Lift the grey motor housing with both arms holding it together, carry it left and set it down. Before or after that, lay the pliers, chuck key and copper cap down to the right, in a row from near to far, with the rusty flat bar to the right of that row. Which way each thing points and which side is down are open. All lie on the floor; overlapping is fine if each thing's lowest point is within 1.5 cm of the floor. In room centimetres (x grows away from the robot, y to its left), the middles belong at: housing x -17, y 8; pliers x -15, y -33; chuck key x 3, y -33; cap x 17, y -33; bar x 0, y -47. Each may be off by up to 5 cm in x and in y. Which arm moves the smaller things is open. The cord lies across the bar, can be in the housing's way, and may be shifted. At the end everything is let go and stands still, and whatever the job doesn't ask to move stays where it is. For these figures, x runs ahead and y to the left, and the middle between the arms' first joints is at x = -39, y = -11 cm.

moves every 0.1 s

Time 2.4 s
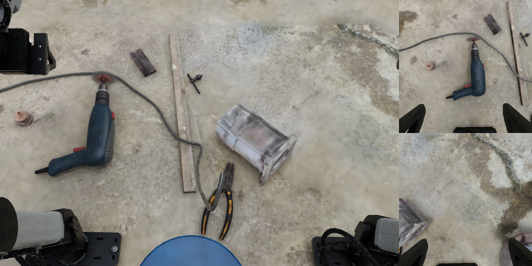C563 R600617345501589546600500497094 L422618350507590543600495495094

R496504499500502500460 L507503501500505500500
R491507498501504500460 L514506501501509500500
R486510496502506499464 L525510502501517500500
R484507495505508498483 L534510503503523500500
R486504495507511498491 L540508503505527499500
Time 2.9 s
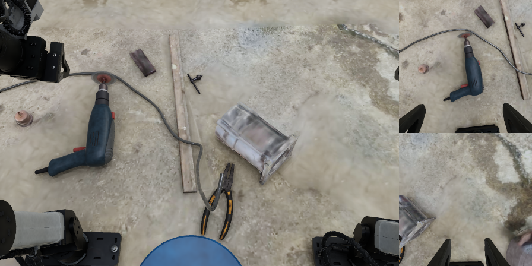C563 R594623343501590543600501496039 L429624351512591539598495482094

R487503496508513498500 L542506503507529499500
R489505498507514498500 L543505503507529498500
R489506499507514498500 L543505503508530498500
R490506499507514498500 L543505503507530498500
R490506498508515498500 L543506503507530497500
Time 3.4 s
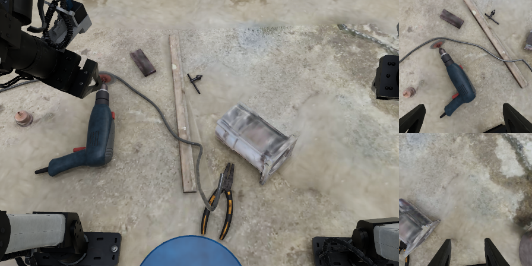C563 R587629341506590544599499488039 L442629352524591535588495453094

R490505498508515498500 L543505503507530497500
R491505498508515498500 L543508503506530497500
R491505498508515498500 L544510503505530497500
R491505498508516498500 L544513504504530497500
R491505497509516499500 L544514503503530497500
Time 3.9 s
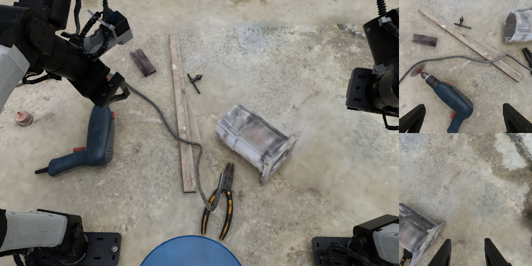C563 R578635339514588545597497476039 L459634352537589528564498423094

R492505498509516499500 L544514503503531497500
R492507498508516499500 L544513502503531497500
R492507498508515498500 L544513501503531497500
R491509498507515498500 L544513500503531496500
R491511499506515497500 L544511500503530496500
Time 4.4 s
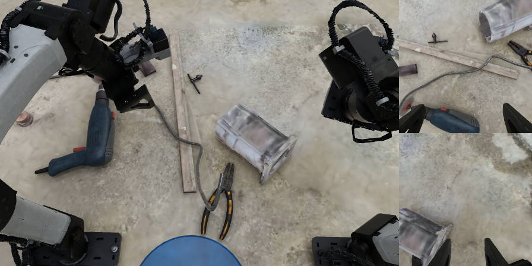C563 R571639337519586548594499465039 L474642353544589514533498406094

R491512499505515497500 L544509501504530495500
R491512498505515497500 L545507501504531495500
R492513497505515497500 L545504502505531495500
R492513495505514496500 L545504502504531495500
R493513494504514495500 L545505500504531495500
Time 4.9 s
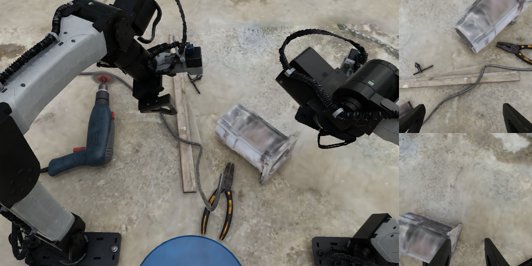C563 R562645337525584548588501453039 L489649354546589500498500400094

R494513494504514495500 L544506499503531495500
R495512494504514495500 L543507496502531495500
R496511493504513494500 L542507495501531495500
R496511492504513493500 L541509493500530496500
R497510492503512493500 L539510490498530497500
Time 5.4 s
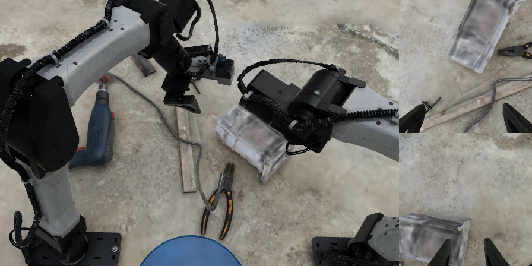C563 R554652335530583547582503442039 L506654357546588489464507407094

R503504494503509493500 L526506487497522498500
R504501495503509493500 L521505486496521498500
R503499496503508493500 L518504485495519499500
R502500495503507492500 L521504487495519498500
R503496497503505493500 L516505484494516499500
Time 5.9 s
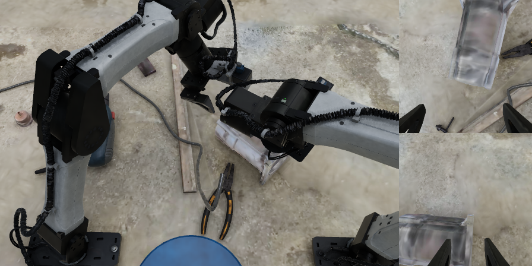C563 R551657334535582545576503435039 L515657357543588482444511418094

R505493497503504493500 L512505482493514500500
R505492498502504493500 L510502484493512500500
R505493498502503493500 L510501486493511500500
R505494497501503492500 L509503484493511500500
R506494497501503492500 L508504483492510500500
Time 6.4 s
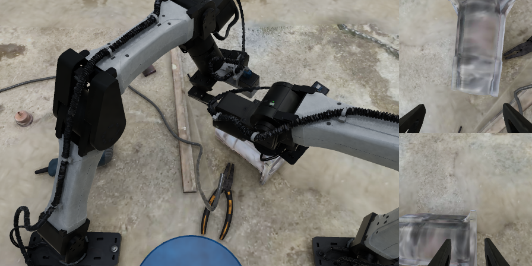C563 R549658333536582545573505432039 L519659357541589479435511424094

R505494497501503492500 L507504483492510500500
R506494497501502492500 L508503484493509500500
R507493497501502492500 L506502484493508500500
R509491498501501492500 L503501483492506500500
R510490498500500492500 L501500484492504500500
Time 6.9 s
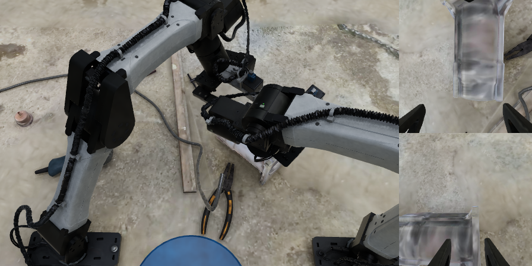C563 R547660333538581544571505430039 L522660357539589476430512430094

R510490498500500492500 L500500485492503500500
R510490498500499491500 L500500485492503500500
R510490498500499491500 L500500486492503500500
R510491498500499492500 L500500487493503501500
R510494498499500493500 L500500490495502501500
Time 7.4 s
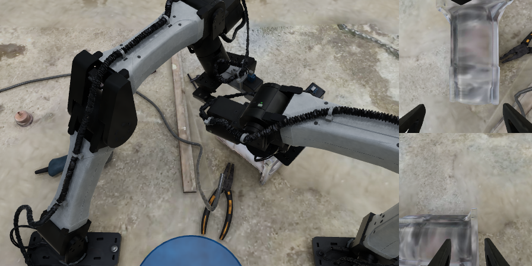C563 R548658333540580545571503430039 L522660355538588471428508431094

R508496498499500495500 L499500492497501501500
R505498498499500497500 L499500496
R503500499
hold
hold
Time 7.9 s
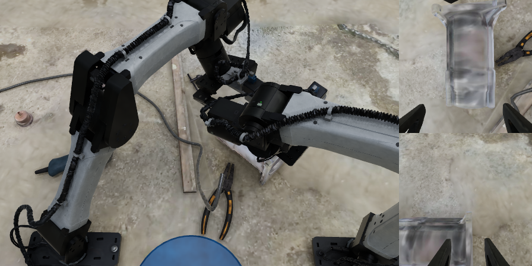C563 R550657332544578544571500430039 L522660353537587469428506431094

hold
R501508500 L499507499497499503500
R502516499 L500514497495499506500
R502519499 L500518497494499507500
R500520500 L501519497494499508500
R497518502 L499516498496499506500
R497518502501500503500 L499512500499499504500
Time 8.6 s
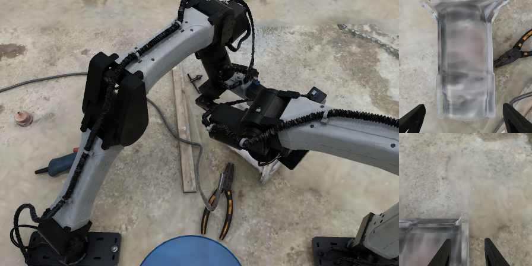C563 R551661332545578544571498430039 L523666352532587463427498432094

R497519502 L498511500500498503500
R497518502 L498513500500498503500
R496516502 L499511502
R497515502 L501508505503498500500
R497515502 L502509506503498500500
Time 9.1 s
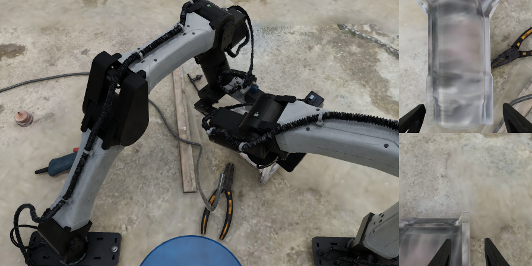C563 R551664332544578544571499430039 L522670350530587460427494432094

R498517501 L502510505503498500500
R498516501 L501507505503499500500
R498514501 L501505505503499500500
R498511502 L501501505503499500500
R498510501 L501501505503498500500
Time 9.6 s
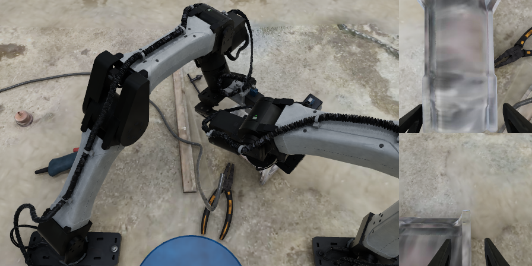C563 R551666332544578544571499430039 L522672351531587460427494432094

R498509501 L501501505503498501500
R499509501 L501501504503499501500
R499509501 L501500505503499500500
R498508501 L501500504503499500500
R498505501 L500500504
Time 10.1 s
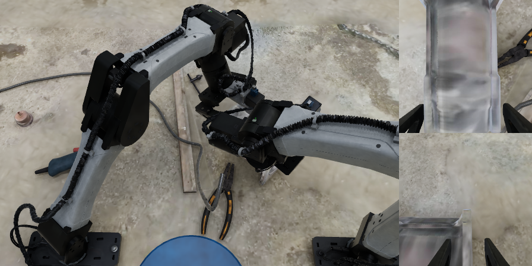C563 R550668332544578544571500430039 L522673351531587461428495431094

R498502500 L499499503
L499497502
L500496501
L500496500
L500496500
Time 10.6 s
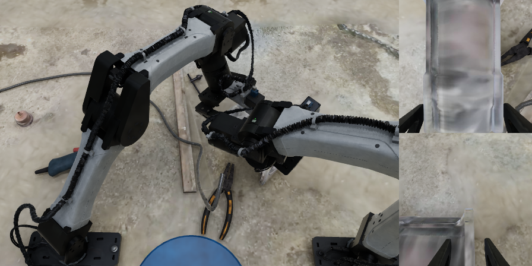C563 R550668332543578545571501430039 L522674352530588462428495431094

L500496500
R501500499500500499462 L500496500501500500460
R501500499500500499462 L500496500501500500460
R501500499500500499485 L500496499500500500460
R500500501500500500490 L500496499500500500460
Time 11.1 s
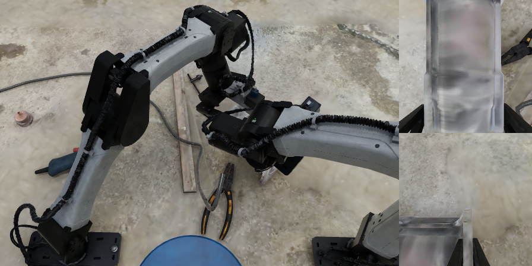C563 R550668332543578544571500430011 L522674352530588463428495431089

R500500501500500500490 L500496499500500500460
R500500500500500500490 L500496499
L500496499
L500496499
L500496499
L500496499
L500496500
L500496499
L500496499
L500497499
L500497499
L500497500
L500497500
L500497500
L500497500
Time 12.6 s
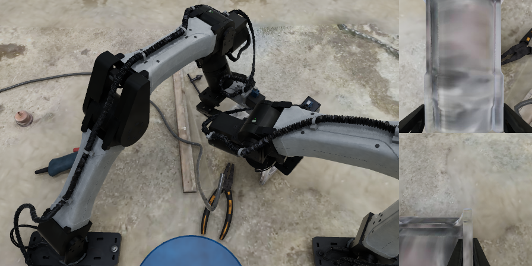C563 R550668332543578544572500430011 L522673352529588463428495431088

L500498500
L501498500
L501498500
L501498499
hold
L501499499
L501499499
L502499499
R502490501501500500490 L503488500501500498490
R503479503502499499490 L504478501502500497490
R504468504503499498490 L505466502503499497490
R504457505504497498490 L505458503503498497460
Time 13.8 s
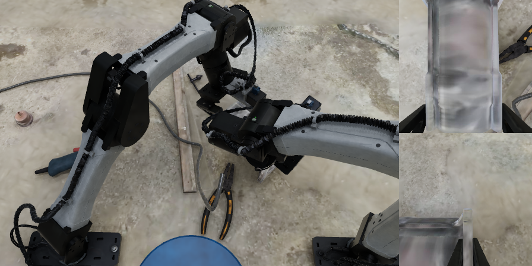C563 R550667333543578545571501429011 L521669353528590466427496431086

R504451507505494497490 L504458501502495495460
R506452506504491496490 L503461498501492494460
R503455508502485495490 L498466494500486493490
R499452512503480495490 L491463493500480492490
R493451516504476495490 L485462493501477492490
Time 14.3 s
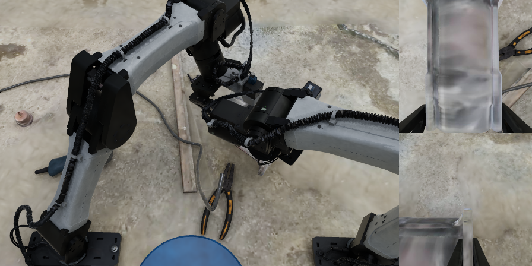C563 R548659334539578549577501436011 L518661352531590469434497425086

R490452519506476495490 L483462495503477492490
R487456523507475495490 L484466497504476492490
R485459526507474495490 L483468499505475492490
R482459528508473495490 L481468499506474492490
R479457530508472495490 L480468500506473492490
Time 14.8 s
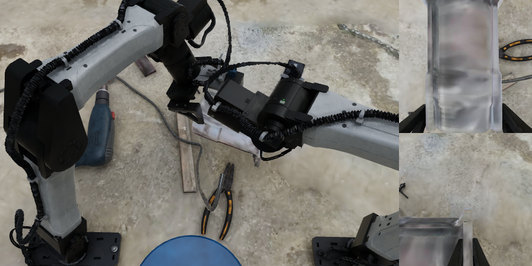C563 R539650340521578559593502464011 L505652347539590481461497408086

R475457530508472496490 L478467501506473492490
R473457530507472496490 L478468502506473492490
R472458530508472496490 L479469502507473492490
R471459530508472496490 L480471502508473492490
R468462529509473496490 L480474501508474493490
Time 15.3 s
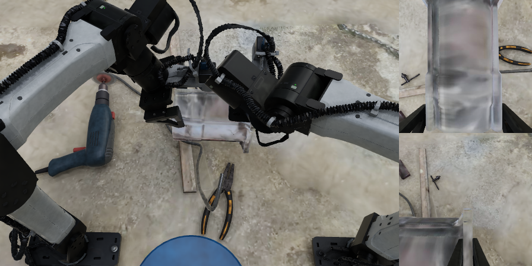C563 R526642347500578562600503497011 L491644342543590495495497400086

R466465529509473496490 L480477503509474493490
R464468529510473496490 L480480504510475494490
R463471528510473497490 L480483504511474494490
R463472527511473497490 L482485505511474494490
R464473526511474496490 L483486506512474494490
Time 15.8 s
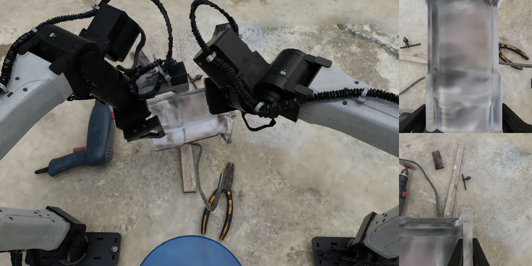C563 R510640350479579558595504531011 L479641334542591508528496404086

R464474525511474496490 L485488507513474494490
R464475525512474497490 L486490508513474494490
R463478524512474497490 L487492509514474495490
R463478522512474498490 L488493509514475496490
R462479521513474498490 L488494510515474496490
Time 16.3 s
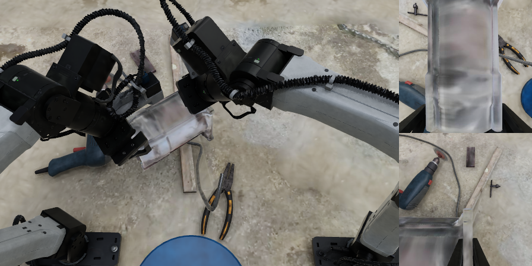C563 R494642351463581546580503560011 L470643325538590519557493418086

R460480520513474499490 L488496510516474497490
R458482517513474500490 L487498510516474498490
R457483516514474501490 L486499510516474499490
R456483514514474501490 L486499510515474499490
R454483513514473502490 L485499511515473499490
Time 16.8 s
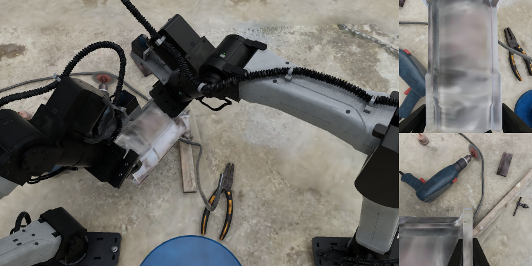C563 R480646349453582532560504580011 L463647318532590530578493437086

R454483513514473502490 L487499512515472500490
R457484512513473503490 L490500513514472500490
R463484512513474503490 L494499516514474500490
R467483513513476504490 L497499519514476499490
R472486514514482505490 L496502521515481500490
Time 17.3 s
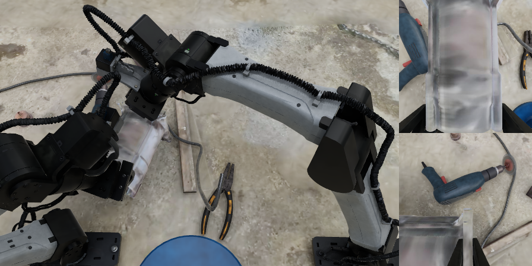C563 R463652346447584513532506594011 L457652311521590537593493465086

R475490514514486505490 L493507523515486501490
R481496516514491506490 L494513526515491501490
R485499521515492507490 L496517530516492502490
R489505522515494508490 L499523532516494503490
R492507522515494508490 L502524531516495503490
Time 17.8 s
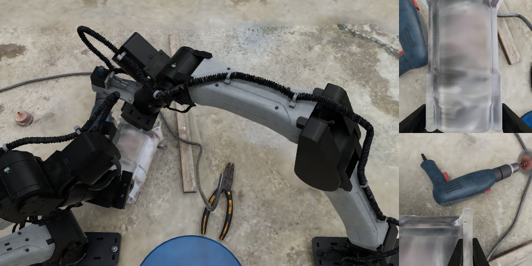C563 R460663345447584510528506596011 L455663310520591537595491469086

R492502522515494508490 L502520531516495503490
R493493519514495508490 L502510528516495503490
R493487516513495508490 L501503525515495503490
R494488515513495508490 L501502524514495503490
R494491514511495507490 L501504522513495503490
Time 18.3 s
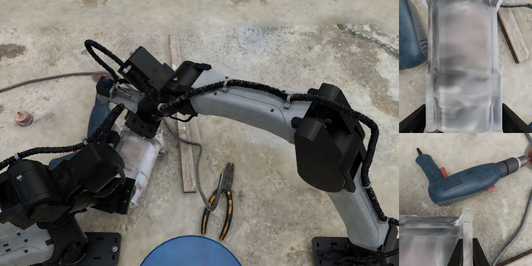C563 R460668344446583510528506596011 L455668309520591537595492468086

R494493512511495507490 L501505521512494503490
R494496511510495506490 L501506519511494503490
R494498510509495506490 L501507518510495503490
R493500509508495505490 L501508517509494502490
R493503508507495505490 L501509515508494502490
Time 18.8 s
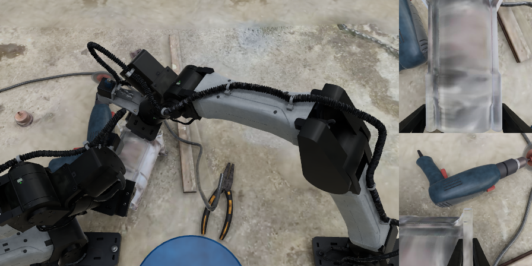C563 R460668344444582512529506596011 L455669309520590539594493468086

R494503508507495504490 L501509515507494503490
R494503508506495504490 L501508516507494503490
R494503509506495504490 L502507516507494502490
R494503509506495504490 L502507516507495502490
R494503508506495504490 L502507516507495502490
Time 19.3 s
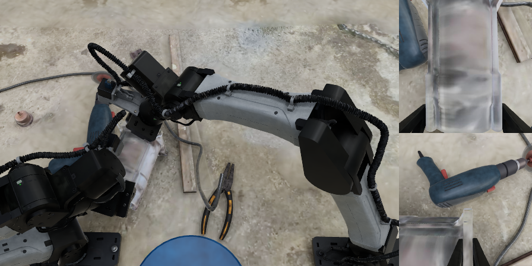C563 R460668344443582512529505596011 L455669309520590539594493468086

R494503509506495504490 L502507516507495502490
R494503509506495503490 L502507516507495502490
R494503509506495503490 L502507516507495502490
R494503509506495503490 L502507516507495502490
R494503509506495503490 L502507516507495502490
R494503509506495503490 L502507516507495502490
R494503509506495503490 L502507516507495502490
R494503509506495503490 L502507516507495502490
R494503509506495503490 L502507516507495502490
R494492512507495503490 L501497520509495502490
R494481516509495503490 L501488524510495502490
R494468520510495503490 L502478528512495502490
R494456524512495503490 L502467532513495502490
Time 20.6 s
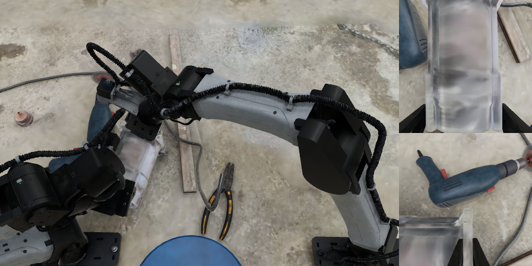C563 R460668344444582513528505596011 L455669309520590539594492468086

R494452527512495504490 L502464536515496502490
R495449530513496506490 L501463539516497502490
R495460529513496506490 L501473538516497503490
R496470527512496506490 L502483537515497503490
R496479524511496506490 L503491533515497502490
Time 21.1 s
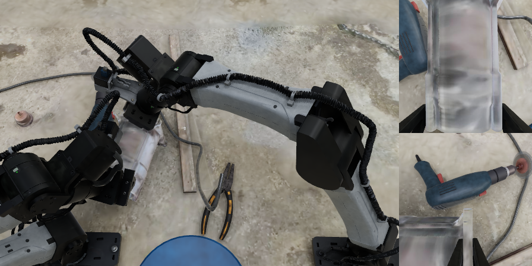C563 R460664348445583513528504596011 L455665313520590539595493469086

R496484521512496506490 L502496530515497502490
R495488519512496506490 L501501528515497502490
R494492518512496506490 L500505527514497503490
R492491517512496507490 L499505526514497504490
R491490517512496507490 L498505526515496504490
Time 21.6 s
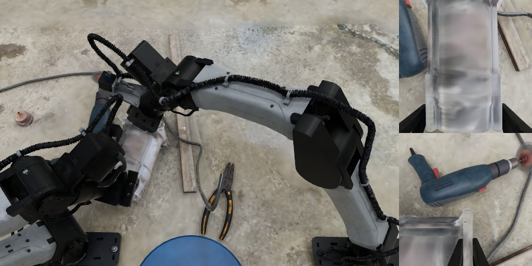C563 R461668348446583513528504596011 L456669314521590539595491469086

R492494516512496507490 L498507524514497504490
R493498514511496507490 L498509523513496504490
R493499513509496506490 L498506522512496504490
R494499511507497506490 L499505519511496504490
R495500508506497505490 L500503516509496503490
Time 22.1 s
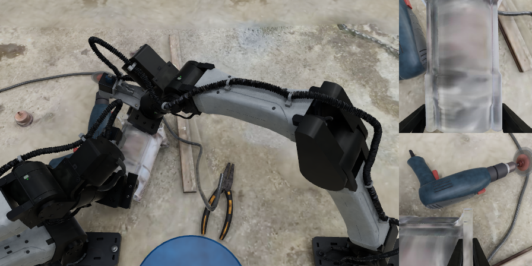C563 R460668348444582516528501596011 L456671314521589541594493468086

R496501506504498505490 L500502513508497503490
R496502503503498504490 L500502511507497503490
R497503501502498504490 L500501508506497503490
R497503502502498504490 L500501508505497502490
R496503502501498504490 L500500509505497502490
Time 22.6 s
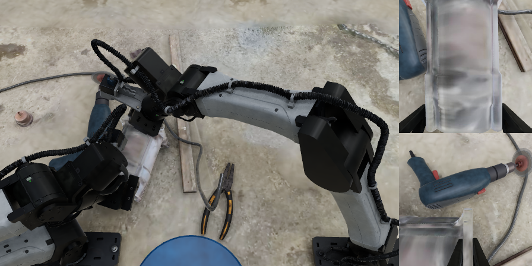C563 R461668348443581517528500596011 L456672313520588543594494467086

R496502503501498503490 L499500509505497502490
R496503503501498503490 L500500509504497502490
R496503503501498503490 L500500509504497502490
R496502503501498503490 L500500509504497502490
R496503503501498503490 L500500509505497502490
R496503503501498502490 L500500509505497502490
R496502503501499502490 L499499509504497501490
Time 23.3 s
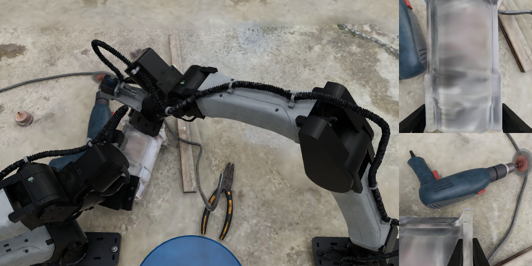C563 R461668348443580517528499596011 L456672313520588543595495468086

R496502504 L499499509504498501490
R496503504 L499499509504498501490
R496502503 L499499508504499501490
R496502503 L499499508504499501490
R496502503 L499499508504499501490
R496502503 L500499508504499501490
R497502503 L500499507504499501490
